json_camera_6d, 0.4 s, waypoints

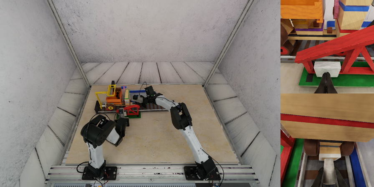R -44 95 1036, -82 33 46, -3 -84 53, 17. L -133 172 956, -3 -49 87, 100 -5 1, 0. Camera 880, -1 -66 -75
{"right": {"position": [-0.044, 0.095, 1.036], "rotation": [-0.568, -0.424, -0.706, -0.034, -0.844, 0.535], "gripper": 0.017}, "left": {"position": [-0.133, 0.172, 0.956], "rotation": [-0.034, -0.870, -0.491, 0.999, -0.046, 0.012], "gripper": 0.000}}

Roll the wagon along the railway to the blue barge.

{"right": {"position": [-0.020, 0.099, 1.039], "rotation": [-0.611, -0.418, -0.672, -0.034, -0.834, 0.550], "gripper": 0.010}, "left": {"position": [-0.133, 0.152, 0.961], "rotation": [-0.051, -0.851, -0.522, 0.998, -0.063, 0.005], "gripper": 0.000}}
